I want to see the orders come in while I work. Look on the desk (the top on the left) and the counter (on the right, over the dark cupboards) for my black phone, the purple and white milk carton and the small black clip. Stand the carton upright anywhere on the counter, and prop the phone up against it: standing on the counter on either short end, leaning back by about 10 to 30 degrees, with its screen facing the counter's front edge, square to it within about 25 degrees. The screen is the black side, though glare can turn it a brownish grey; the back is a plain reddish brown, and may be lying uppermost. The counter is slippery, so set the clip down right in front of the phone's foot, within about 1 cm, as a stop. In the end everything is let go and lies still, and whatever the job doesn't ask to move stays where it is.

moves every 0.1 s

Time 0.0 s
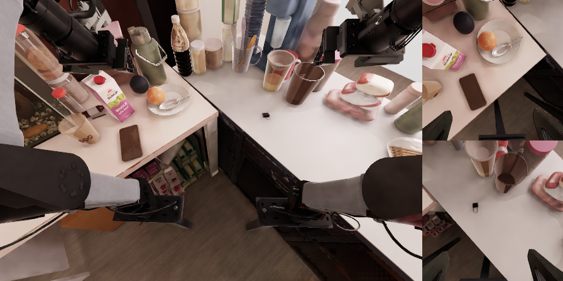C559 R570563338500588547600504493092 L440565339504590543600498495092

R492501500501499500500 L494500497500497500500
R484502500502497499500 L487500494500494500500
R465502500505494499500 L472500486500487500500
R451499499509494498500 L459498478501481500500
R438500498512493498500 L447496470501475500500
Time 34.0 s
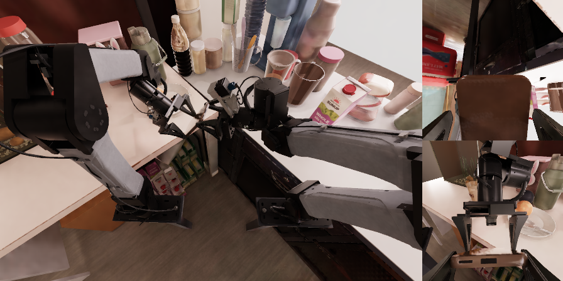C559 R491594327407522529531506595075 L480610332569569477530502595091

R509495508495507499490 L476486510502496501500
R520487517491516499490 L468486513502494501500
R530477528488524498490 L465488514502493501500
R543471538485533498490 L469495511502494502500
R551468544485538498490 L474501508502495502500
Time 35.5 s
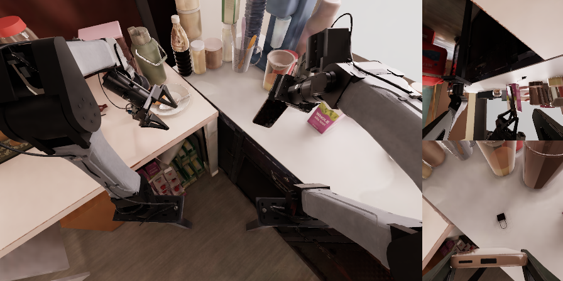C559 R555596346497579562591528469075 L466604337571569487518500598091

R582512494489548490490
R581513488489549488490
R574513486490545487490
R569512484492543486490
R555506487495534488490
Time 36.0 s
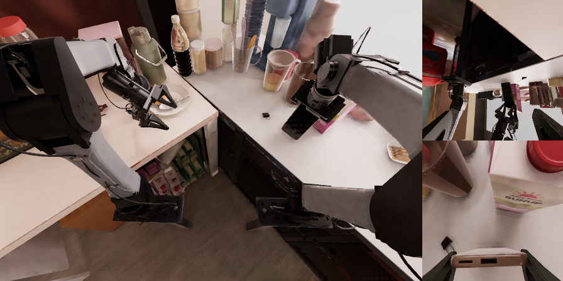C559 R580606341535586537563508423075 L466604337571569487518500598091

R543502489496526489490
R528497494499517492490
R519497496499510494490
R514497497499507495490
R512497498498505496490
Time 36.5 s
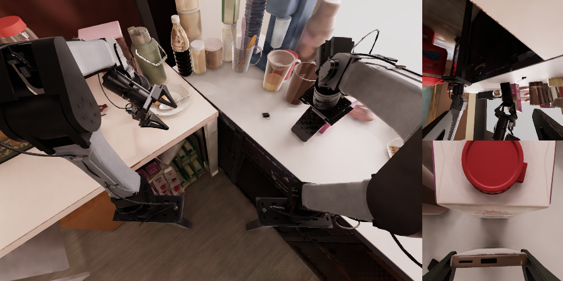C559 R587606340545584531550505414075 L466604337571569487518500598091

R511497498498504496490
R511497499498504496490
R509497500499503497490
R506497500
R503497500
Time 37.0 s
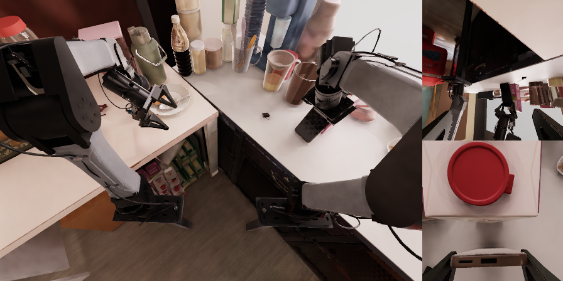C559 R589606339548583528547502412075 L466604337571569487518500598091

R501498501
hold
hold
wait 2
R503502503
R506504505
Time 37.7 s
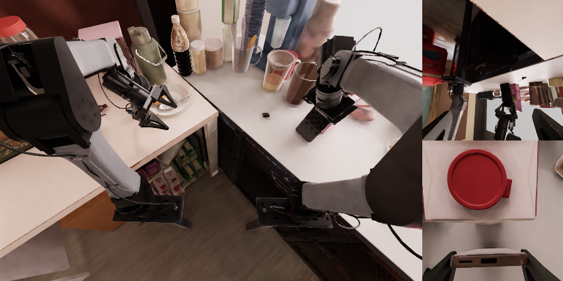C559 R590606340549583527547501412075 L466604337571569487518500598091

R508505507
R507505508
R505506507
R504508506499498501490
R502508504
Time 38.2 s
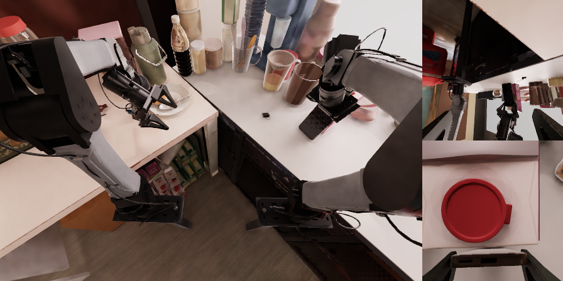C559 R594606342550582527544503410075 L466604337571569487518500598091

R500511503499498501490
R499513502498497501490
R498514500498497502490
R497514498497497502490
R496514497497497502490
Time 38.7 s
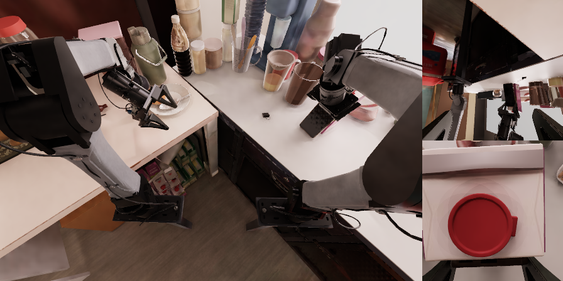C559 R595606344551581529544504410075 L466604337571569487518500598091

R496514497497497503490
R496514496497497503490
R495514496496497503490
R495514496496498503490
R495514495496498503490
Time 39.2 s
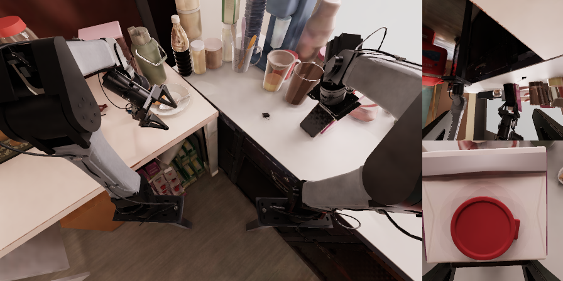C559 R595606344551581529545504411075 L466604337571569487518500598091

R495513495497499503490
R497506497498499501490
R500499499500500500490
R500499499500500500518
R500500499500500500518
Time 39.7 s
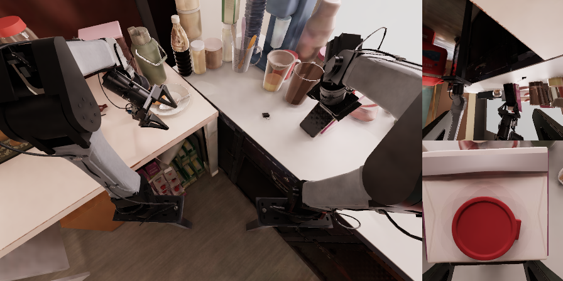C559 R595606344551581529546504411085 L466604337571569487518500598091

R500500499500500500513
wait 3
R499499499
R498498499
R496495498
R494492497
R489485495
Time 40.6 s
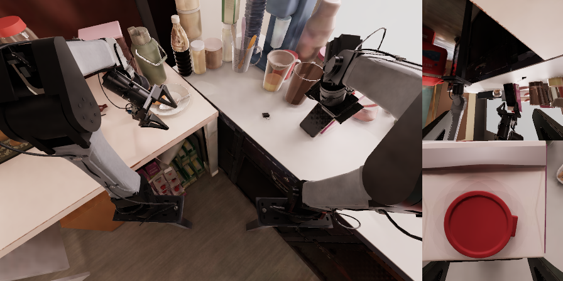C559 R595607342550582527546501411091 L466604337571569487518500598091

R485477494502498500500
R474471493506491499500
R466469492508484499500
R453483490508472500489
R444503486505462500489
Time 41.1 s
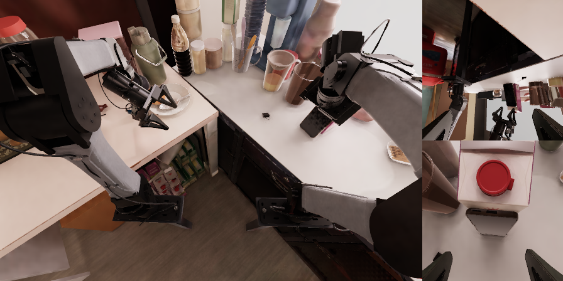C559 R583600337545579541560507421084 L466604337571569487518500598091

R439521496504454498486
R439529506505450496492
R442540516504450494489
R444547521504450492493
R451549525503455491492
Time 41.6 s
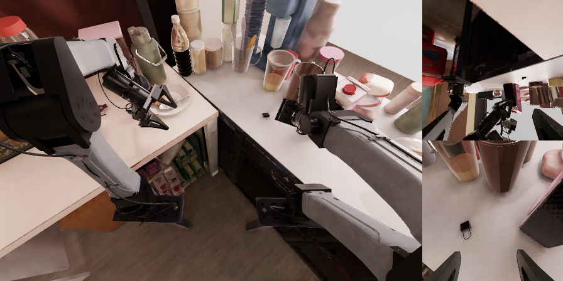C559 R563612343517568571594511468065 L466604337571569487518500598091

R456552526501460491495
R466547524499470492500
R473541521498477494500
R481527515498485497500
R486518510498490499500
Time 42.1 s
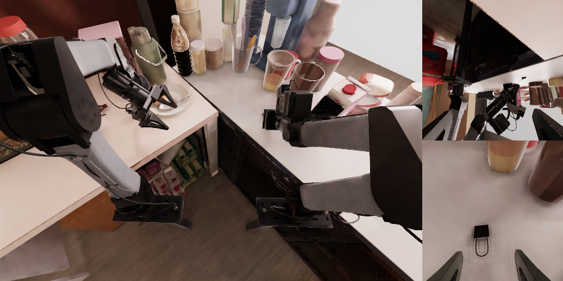C559 R555629353501566575600503496062 L466604337571569487518500598091

R489508506499493500500
R490502504500495500500
R491498503501496500500
R492496504501496500500
R492497503501496500500
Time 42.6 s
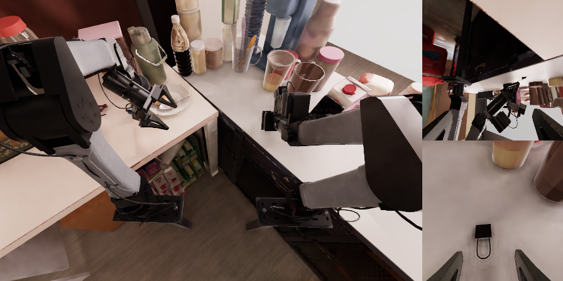C559 R555631353500567574600502498062 L466604337571569487518500598091

R492497503501496501500
R493497503501497501500
R495497503
R497497503
R498497503
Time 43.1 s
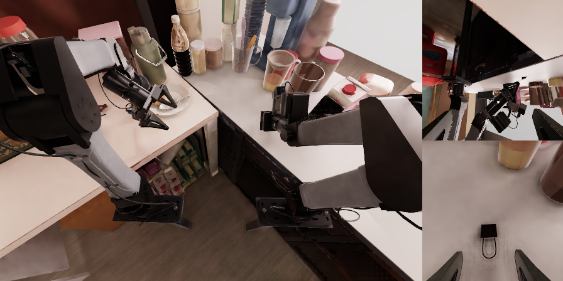C559 R553631353497567574600503501062 L466604337571569487518500598091

R499497503
R500497503
R501497503
R500498502
hold
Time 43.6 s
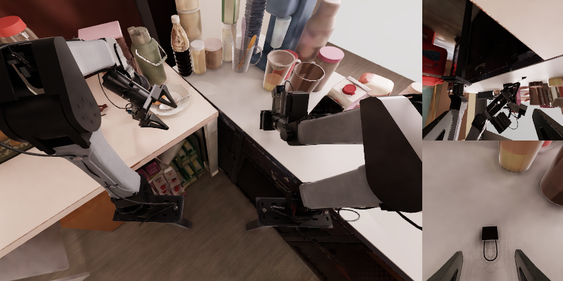C559 R553630354497566575600503501062 L466604337571569487518500598091

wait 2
R501502503500498500500
R501504505500495500500
R500508509499495500500
R501510510499497500500
R503508508
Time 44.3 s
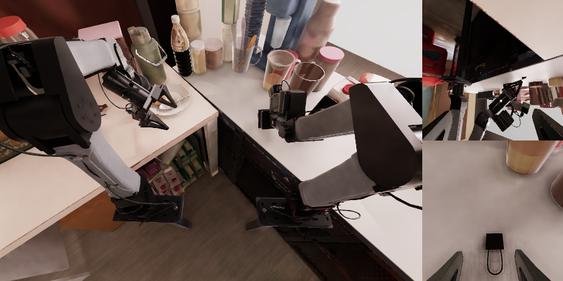C559 R551632357493566575600504506062 L466604337571569487518500598091

R504507506
R504506506
R505506507
R505506505
R505506505
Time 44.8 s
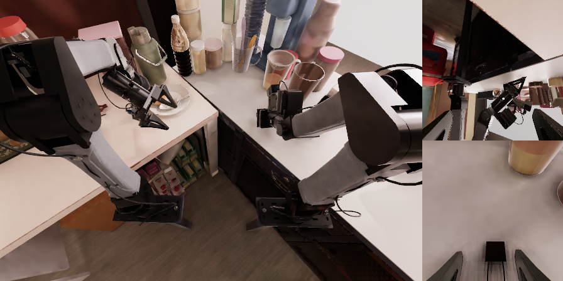C559 R551634360492566574600504507062 L466604337571569487518500598091

R505506505
R505506505
R505504502
R505502500
R505501500
